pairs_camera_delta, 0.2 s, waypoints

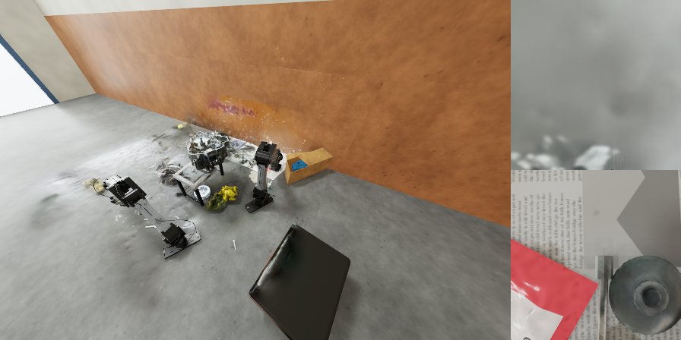R 175 -3 1284, 24 35 91, 86 35 -37, 23. L -808 243 1016, 1 73 68, -8 -68 73, 17. Camera 903, 0 -72 -69

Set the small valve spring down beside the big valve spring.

R: position x=-1 y=+5 z=+2 rotation rx=-1.0 ry=-0.6 rz=-0.2 grip=-1 | L: position x=+0 y=+0 z=+3 rotation rx=+0.1 ry=+0.0 rz=+0.0 grip=+23
